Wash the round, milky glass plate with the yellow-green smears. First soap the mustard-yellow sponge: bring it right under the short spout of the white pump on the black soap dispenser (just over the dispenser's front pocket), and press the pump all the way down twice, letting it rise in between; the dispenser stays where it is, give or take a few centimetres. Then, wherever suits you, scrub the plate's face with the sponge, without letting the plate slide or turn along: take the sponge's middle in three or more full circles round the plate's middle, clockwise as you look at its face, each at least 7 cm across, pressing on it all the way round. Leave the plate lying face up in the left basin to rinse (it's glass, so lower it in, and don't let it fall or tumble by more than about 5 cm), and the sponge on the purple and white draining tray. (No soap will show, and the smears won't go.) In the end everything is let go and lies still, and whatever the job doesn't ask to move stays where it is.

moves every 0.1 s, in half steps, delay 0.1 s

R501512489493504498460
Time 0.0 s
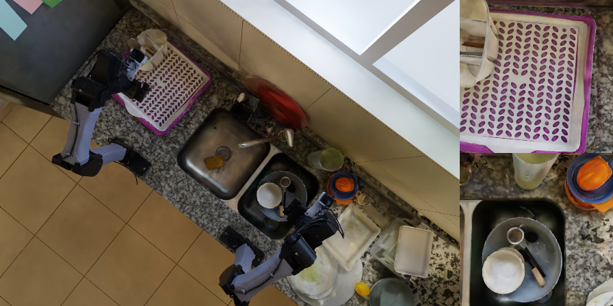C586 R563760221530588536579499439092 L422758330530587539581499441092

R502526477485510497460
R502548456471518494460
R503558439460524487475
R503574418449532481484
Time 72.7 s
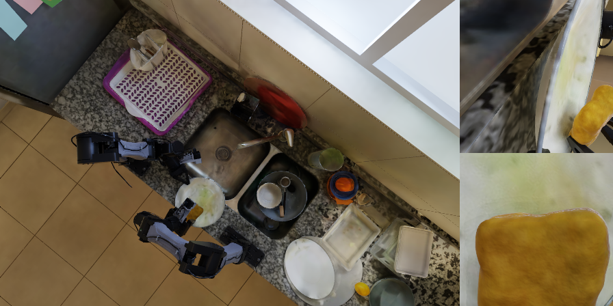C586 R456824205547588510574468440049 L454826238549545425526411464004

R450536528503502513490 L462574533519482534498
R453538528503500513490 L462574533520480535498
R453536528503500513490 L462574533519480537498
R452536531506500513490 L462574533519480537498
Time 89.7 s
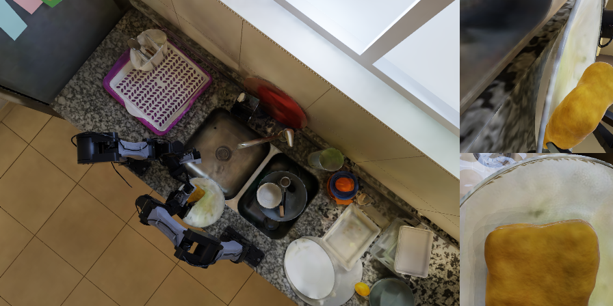C586 R459825225553580527572474435050 L454826238549545425526411464004

R557528535516502494490 L462574533519480534498
R569524512509504489490 L462574533519480534498
R577520488500506484490 L462574533519482534498
R576518466487508482490 L461574531519482534498
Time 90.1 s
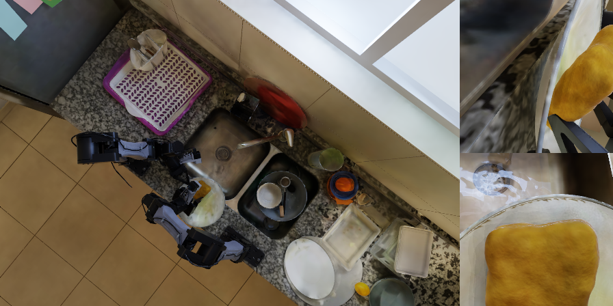C586 R466825229557574535572476435050 L454826238549545425527411464004

R578518446477510483490 L461574531519482534498
R578518425467510486490 L461574531519482534498
R583518407460512487490 L461574531519482534498
R566520387455512494490 L461574531519482534498
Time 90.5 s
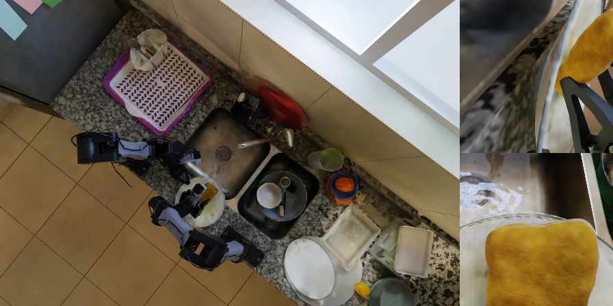C586 R474825226563569535570469436050 L454826238549545425527411464004

R546524373453514501490 L461574531519482534498
R528524386457514505490 L461574531519482534498
R500526384458516513490 L461574531519482534498
R477528385460518518490 L461574531519482534498
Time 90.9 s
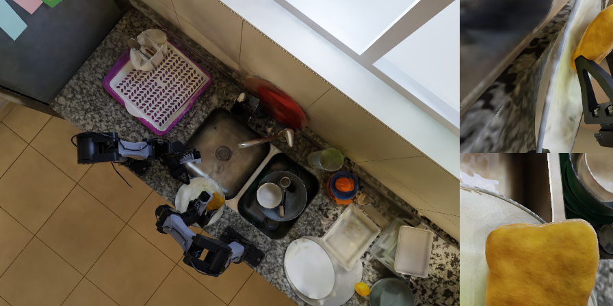C586 R481824215566569528568459440050 L454826238549545425527411464004

R468528390463518521490 L461574531519482534498
R446526398464520529490 L461574531519482534498
R424526407462524533490 L461574531519482534498
R420526414464524534490 L462574533519482534498
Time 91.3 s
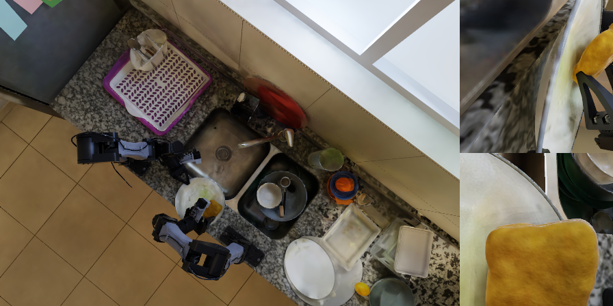C586 R476824207564572525570457443050 L454826238549545425526411464004

R410526435469522535490 L462574533519482534498
R409528457474518534490 L462574533519482534498
R414528468477516531490 L462574533519480534498
R411524489483514533490 L462574533520480535498
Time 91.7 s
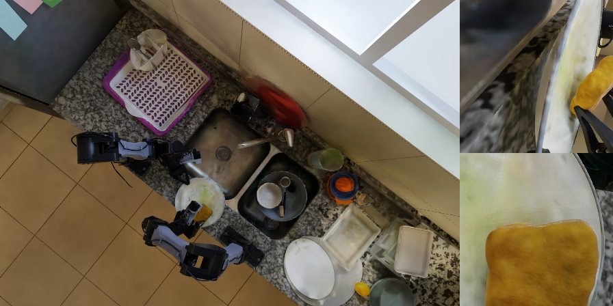C586 R466823204557580518572462443050 L454826238549545425526411464004

R407524509490512535490 L462574533520480535498
R415526512492510533490 L462574533520480535498
R423528530498510531490 L462574533519480534498
R419530550505508533490 L462574533520480535498
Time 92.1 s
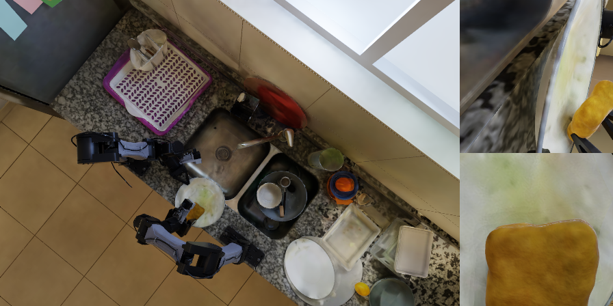C586 R458822206553583518574466441050 L454826238549545425526411464004

R424532550506508532490 L462574533520480535498
R434534565511504528490 L462574533520480535498
R445536583518502527490 L464574534519480534498
R446538584519502525490 L462574533519480534498
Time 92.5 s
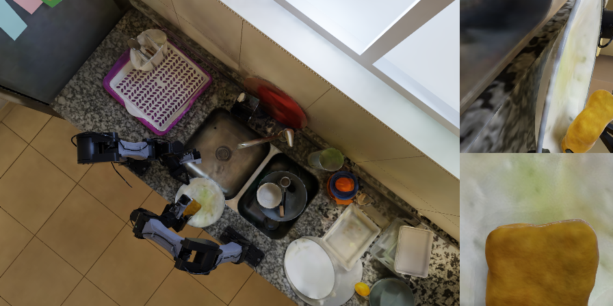C586 R454823211551584518573469438050 L454826238549545425526411464004

R470540590524502522490 L462574533520480535498
R488540593527500516490 L462574533520480535498
R493538586524500516490 L462574533519480534498
R514540580522500507490 L462574533520480535498
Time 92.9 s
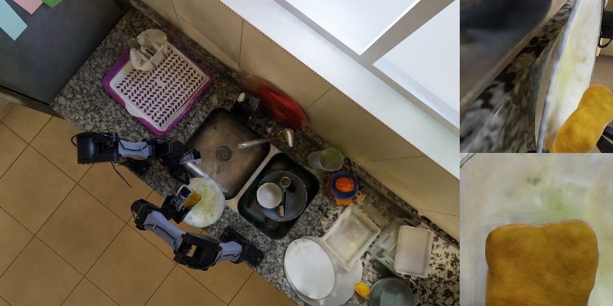C586 R455824220550583523572474436050 L454826238549545425526411464004

R530536577524498500490 L462574533520480535498
R526534567521500503490 L462574533519480534498
R539528548517500498490 L462574533519480534498
R557522535516502494490 L462574533519480534498
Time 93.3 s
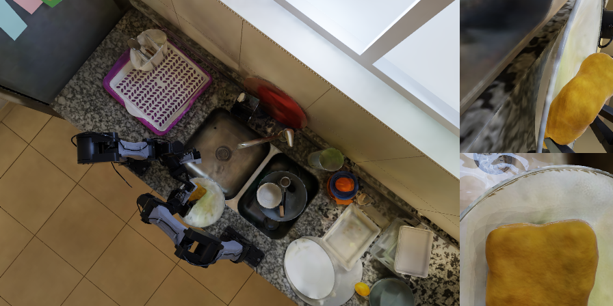C586 R460825227554579529572474435050 L454826238549545425526411464004

R570518511509504489490 L462574533519482534498
R577516488501504483490 L462574533519482534498
R575514467490506482490 L461572531519482534498
R575514449480508483490 L462572533519482534498
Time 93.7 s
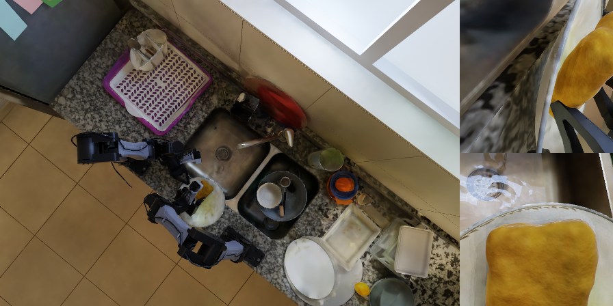C586 R468825229559573535571474435050 L454826238549545425527411464004

R575516427470510487490 L462572533519482534498
R579516408461510489490 L461572531519482534498
R563518390458510494490 L461572531519482534498
R544520385456512501490 L462572533519482534498
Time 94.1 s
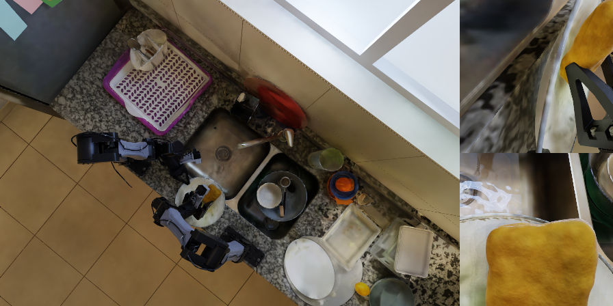C586 R477825223565569533569465436050 L454826238549545425527411464004

R525522388458512507490 L462572533519482534498
R506524400464514510490 L462572533519482534498
R496524410468516515490 L462572533519482534498
R489524420471516515490 L462572533519482534498
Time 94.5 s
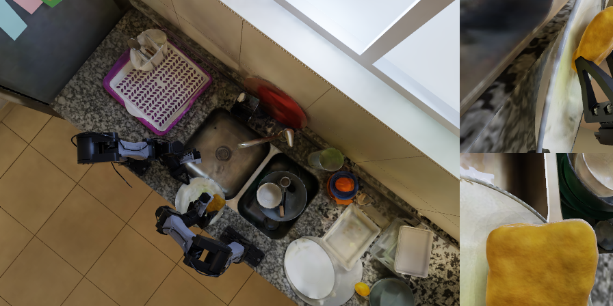C586 R480825213566570526568457441050 L454826238549545425527411464004

R488524425472518516490 L461572531519482534498
R488524428473518515490 L461572531519482534498
R486524432473518515490 L462572533519482534498
R486524432473518518490 L462572533519482534498
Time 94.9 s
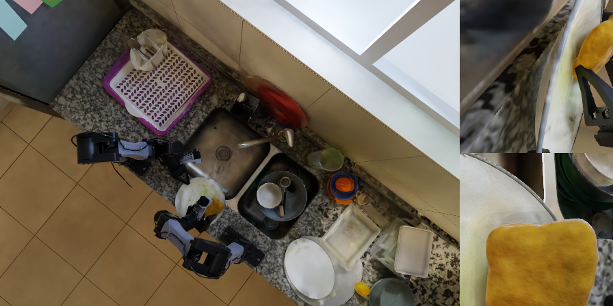C586 R479825210566571525569457442050 L454826238549545425527411464004

R484526432473518518490 L462572533519482534498
R482526431472518519490 L461572531519482534498
R484526432470520518490 L462572533519482534498
R486528435470520518490 L462572533519482534498
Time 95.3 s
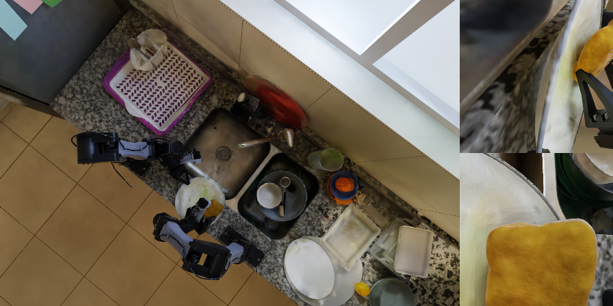C586 R478825208566571526569457442050 L454826238549545425527411464004

R487528437470520518490 L462572533519482534498
R489528438470520518490 L461572531519482534498
R487526440470520518490 L461572531519482534498
R487526440470520518490 L462572533519482534498
R487526440470520518490 L462572533519482534498
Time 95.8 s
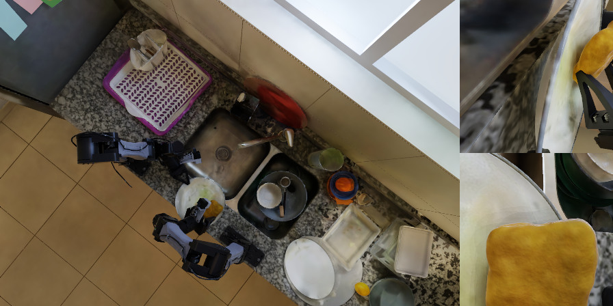C586 R478824208565571525569457442050 L454826238549545425527411464004

R489526441472520516490 L462572533519482534498
R489526441472520516490 L461572531519482534498
R489526441472520516490 L462572533519482534498
R489526441472518516490 L462572533519482534498
R490526443472518516490 L462572533519482534498
R490526443472518516490 L461572531519482534498
R461524433470518523490 L461572531519482534498
R432524424468520530490 L461572531519482534498
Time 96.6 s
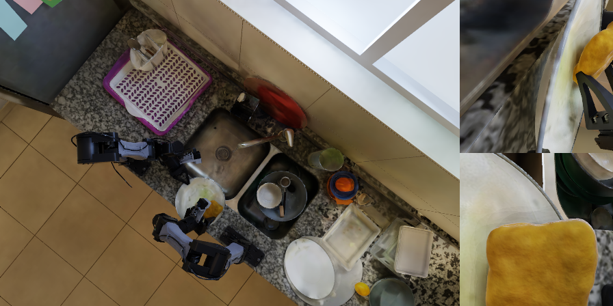C586 R478824208565572524569457442050 L454826238549545425527411464004

R421524421467520532490 L462572533519482534498
R409526441471518533490 L462572533519482534498
R408526461475518532490 L462572533519482534498
R415526473478516530490 L462572533519482534498
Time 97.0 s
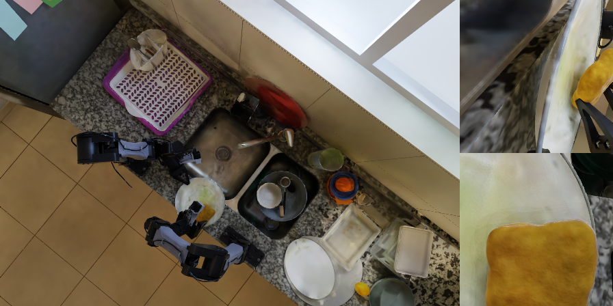C586 R468823204559579519572461443050 L454826238549545425526411464004

R413522491485514532490 L462572533519482534498
R409522511492512533490 L462572533519482534498
R418524513493510532490 L462572533519482534498
R426528530498510531490 L462572533519482534498
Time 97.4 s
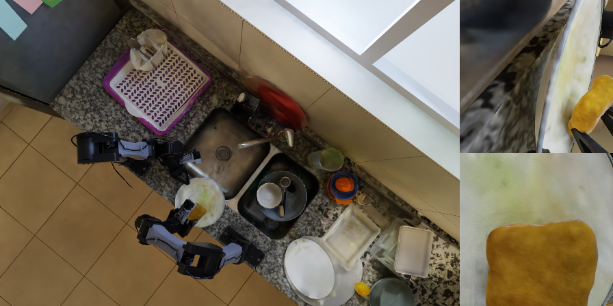C586 R458822206553583518574466442050 L454826238549545425526411464004

R424530550503508531490 L464572534520480535498
R428530549505508530490 L464572534520480535498
R439534567511506528490 L465572533520480535498
R446536584519502525490 L464572534520480535498
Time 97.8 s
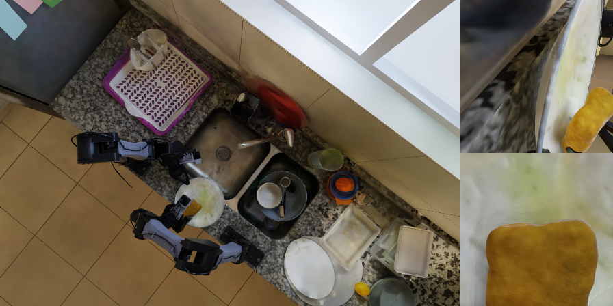C586 R454823210551585517573469439050 L454826238549545425526410464004

R449536584519502525490 L464572534520480535498
R470538590523500520490 L465572533520480535498
R491538593526500515490 L465572533520480535498
R493538586526500515490 L464572534520480535498
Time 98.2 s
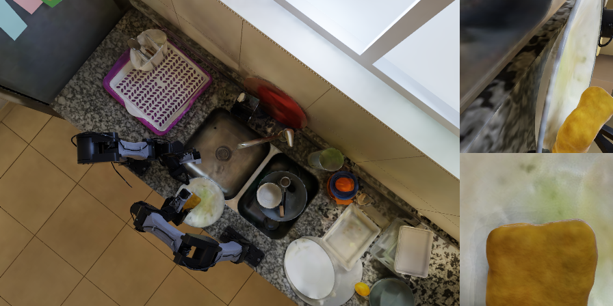C586 R454824218550584521572473436050 L454826238549545425526411464004

R517540578524500506490 L464572534520480535498
R534538576524498500490 L464572534520480535498
R528536563520500501490 L465572533520480535498
R542528548517500498490 L465572533520480535498
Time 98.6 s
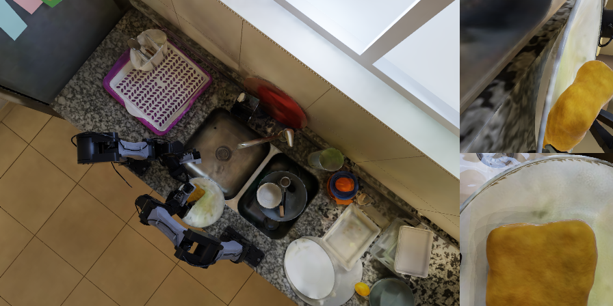C586 R459825226553581528572475435050 L454826238549545425526411464004

R559522534515502493490 L464572531519482534498
R572518509508504488490 L464572531519482534498
R577516488500506482490 L464572531519482534498
R576514466489506481490 L464572531519482534498
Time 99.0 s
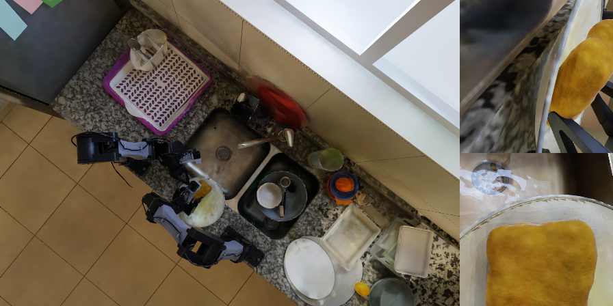C586 R466825229557575534571475435050 L454826238549545425526411464004

R576512447480508483490 L464572531519482534498
R578514425468510485490 L464572531519482534498
R579516408460510487490 L464572531519482534498
R563518390458510494490 L464572531519482534498
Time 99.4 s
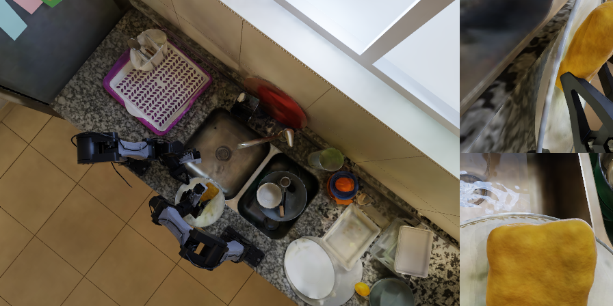C586 R475825226564569534569468435050 L454826238549545425526411464004

R546522376454512502490 L464572531519482534498
R525522386458512507490 L464572531519482534498
R498524388461514513490 L464572531519482534498
R474526388463518519490 L464572531519482534498
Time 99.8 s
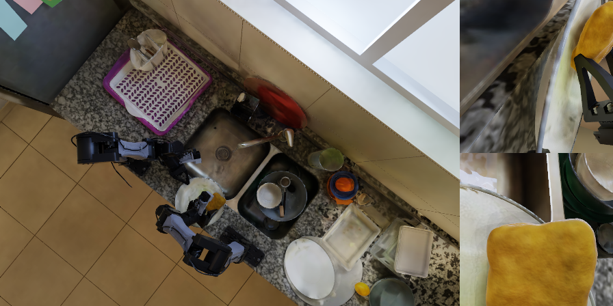C586 R481825215567570527568458440050 L454826238549545425526411464004

R468526393465518520490 L464572531519482534498
R448524400465520527490 L464572531519482534498
R428524408464524531490 L464572531519482534498
R421526415465524533490 L464572531519482534498
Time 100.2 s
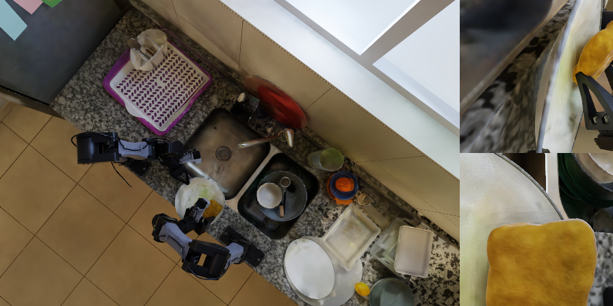C586 R476824207564572525570457443050 L454826238549545425526411464004

R411526437469522535490 L464572531519482534498
R408526458474518534490 L464572531519482534498
R416526470477516531490 L464572531519482534498
R413524491483514533490 L464572531519482534498
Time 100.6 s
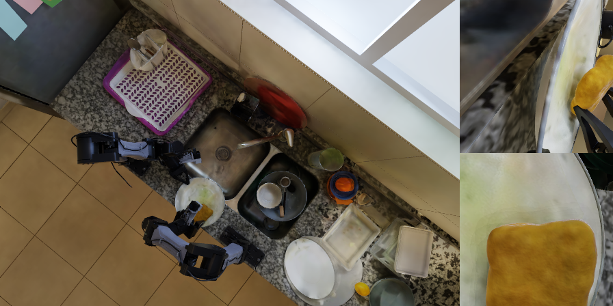C586 R466823204557580518572462442050 L454826238549545425526411464004

R410524509490512535490 L464572531519482534498
R420526511492510531490 L464572531520482535498
R423528530498510531490 L464572531519482534498
R421530550503508531490 L464572531520482535498
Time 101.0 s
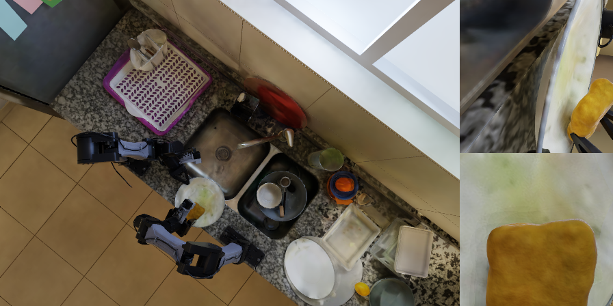C586 R457823206552583518573467441050 L454826238549545425526410464004

R426530549505508530490 L464572531520482535498
R437534565511504528490 L464572531520480535498
R446536584519502525490 L464572531520480535498
R449536584519502525490 L464572531520480535498
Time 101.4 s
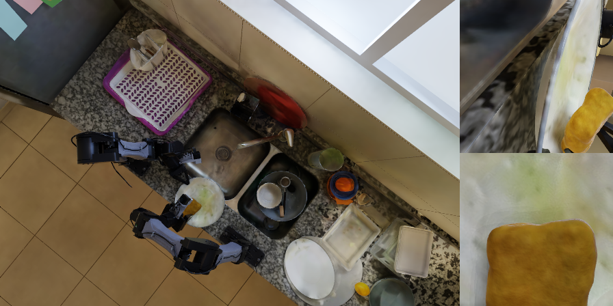C586 R454823213550584518573470438050 L454826238549545425526410464004

R470538590523502520490 L464572531520480535498
R489540591526500515490 L464572531520480535498
R491538584526500515490 L464572531520480535498
R516540579524498506490 L464572531520480535498
